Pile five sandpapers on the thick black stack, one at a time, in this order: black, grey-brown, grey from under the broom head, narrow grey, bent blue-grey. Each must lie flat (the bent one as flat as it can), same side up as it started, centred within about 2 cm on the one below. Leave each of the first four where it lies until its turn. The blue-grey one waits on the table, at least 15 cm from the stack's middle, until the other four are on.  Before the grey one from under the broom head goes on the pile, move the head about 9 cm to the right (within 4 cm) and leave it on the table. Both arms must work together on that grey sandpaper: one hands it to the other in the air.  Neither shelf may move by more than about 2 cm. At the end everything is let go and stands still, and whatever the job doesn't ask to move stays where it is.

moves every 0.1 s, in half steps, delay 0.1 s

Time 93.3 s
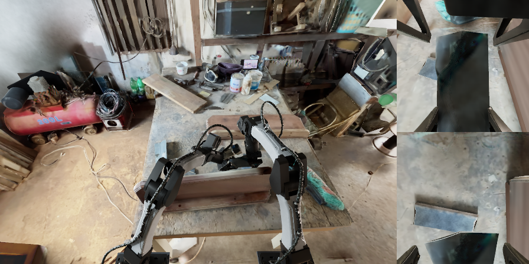C549 R572697375525597498497499400092 L550704371582557506509498400054

R577484498 L430498491
R555480502 L381496487500500504490
R527484502504494500500 L355476486503502501490
R507490502504494499500 L348460485508506499490
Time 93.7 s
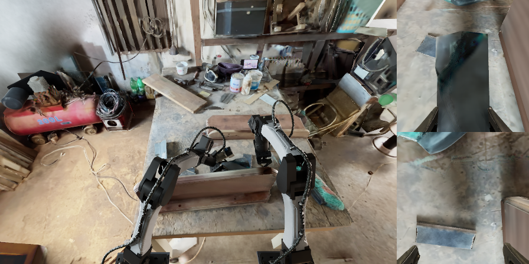C549 R582696374524597496494497400092 L537709369578562506512494401054

R499494503504494499500 L352460479510508498490
R500494500 L356470468506510500490
R500494500 L356480462502512499490
R499494503 L355484458502512499490
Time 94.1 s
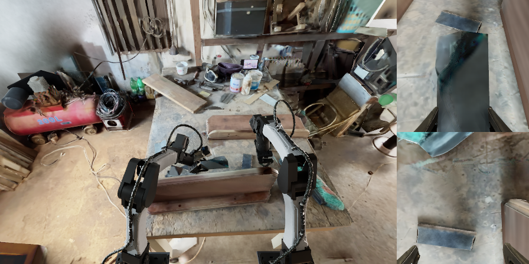C549 R583696374524597496495497400092 L510706369576564510515498401054

R500494504 L354484456500512500490
R501496504 L357484453500514500490
L361482452500514500490
L386492457501514497490
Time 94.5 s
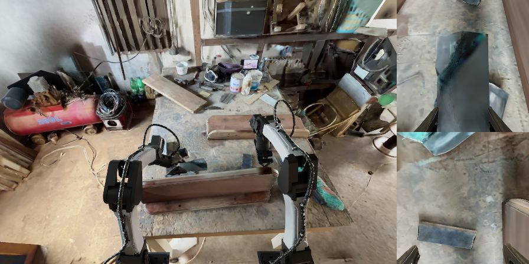C549 R582695374524597498497499400092 L483708367573567511516498401054

L410502462502514495490
L456504470500514494490
L490502476497512493490
L510498483497510493490
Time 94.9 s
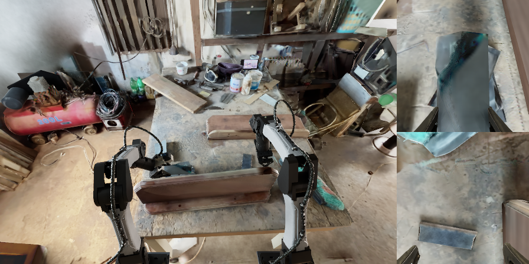C549 R583695375525597498497499400092 L466708364572568510514501401054

L513492489497506493490
L513492490495504493490
L513492490494504491490
L512494493495502493490
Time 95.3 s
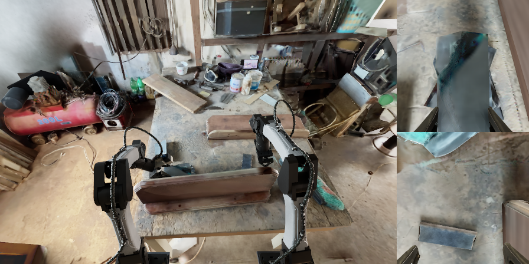C549 R583695375525597498497499400092 L466709363573568509511501401054

L509496496495502493490
L506498498
hold
hold
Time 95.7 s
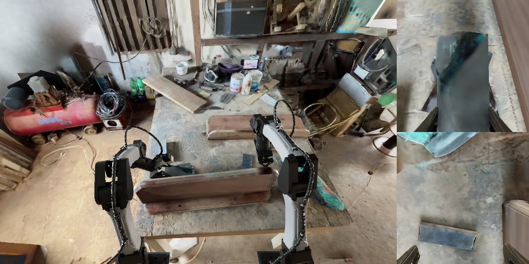C549 R583695375525597498497499400092 L468708362575566506510498400054

hold
hold
hold
R492508507503480497500 L500512500
R486514514504458494500 L500524500
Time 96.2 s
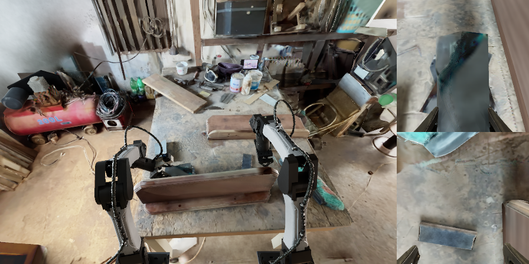C549 R583695375525597498497499400092 L468708362575566506510498400054

R475524525508430488500 L502534499
R467528541514410486500 L503544497
R463530553519398484500 L502542495
R463528564522392485500 L501536497
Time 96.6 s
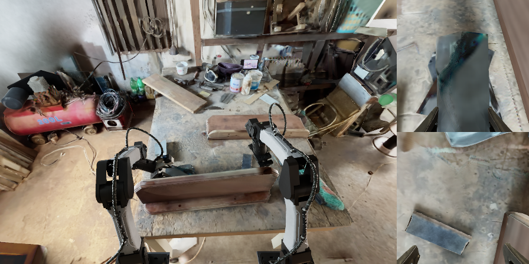C549 R579699374528596507529499404092 L468712362575566506509498400054

R464526572524390484500 L500526500
R461524576526388483500 L502520499
R457524577526390485500 L501516497
R455524578526392485500 L500514496
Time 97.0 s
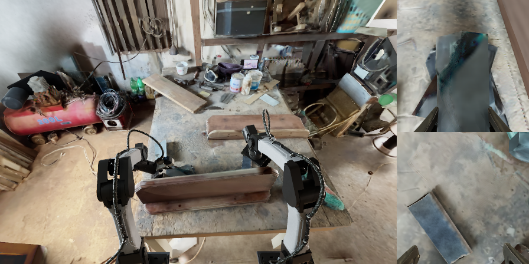C549 R575706377525593527573500432092 L468714362575566506509499400054

R458530579524412490500 L500512494498498501522
R464538577522432496500 L500512494498498501522
R471528563517456500500 L502512493498498501517
R475524546512472502500 L500508496
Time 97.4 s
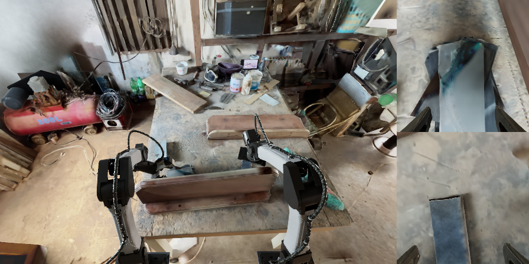C549 R571710383518589542594498465092 L468715362575566506509499400074

R481528529506484504500 L500482500500498500518
R486532518502490506500 L498456501501498502518
R488534513498494507500 L500430500501500502510
R489534511498496505500 L499406503
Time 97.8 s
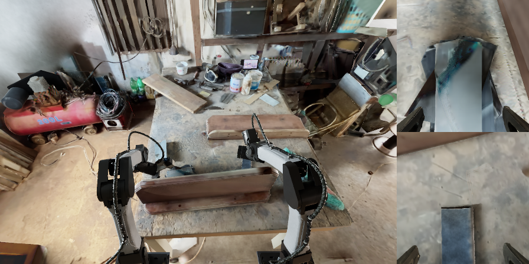C549 R570709387515587548596499473092 L468715361575566505510497401092

R493528509498496505500 L465392509505490502500
R497514508 L429392506505480502500
R498502507 L387392502501466502500
R500498504 L357386503500458500500
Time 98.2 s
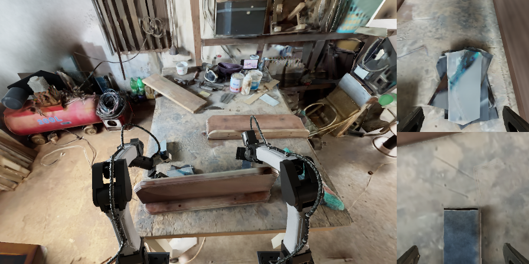C549 R569713388512588547597500475092 L463703363575566511515499401092

L361386501500458500500
L379390498500464500500
L434420490498480501500
L475446486498490501500
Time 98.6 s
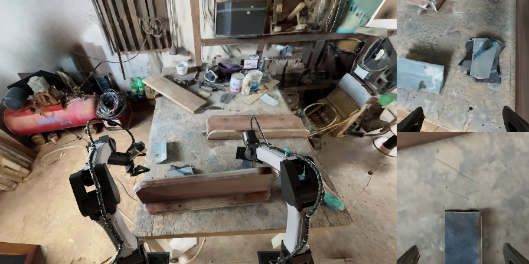C549 R569713388511587547597501475092 L440689366570566529538500408092

L502468484
L506474487
L503474490
L503474490
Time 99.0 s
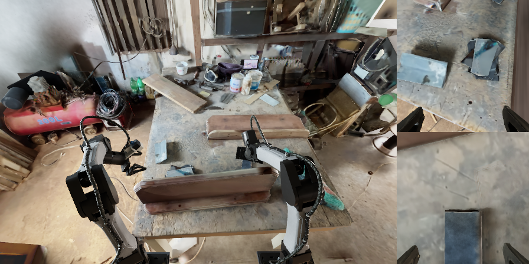C549 R569713388511587547597501475093 L438687365570566529540497409092

L502476493
L500486496
hold
hold
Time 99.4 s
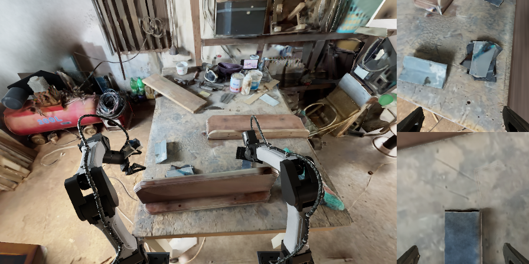C549 R569713388511587547597501475093 L438684364569566530541499409092

L497502503
L497502503
L497502503
L497502503
L498504501
L498504501
L498504501
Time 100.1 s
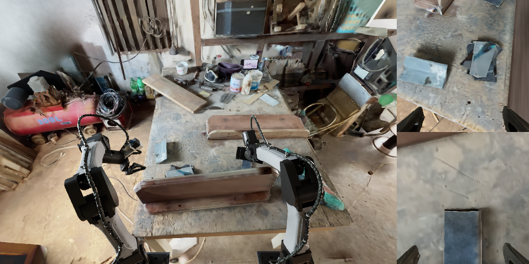C549 R569713388511588547597501475093 L438683364569566530541499409092

L498504501
L498504501
L500504500
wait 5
R503508503499502498486
R506516509499502498486
R509522512497502499491
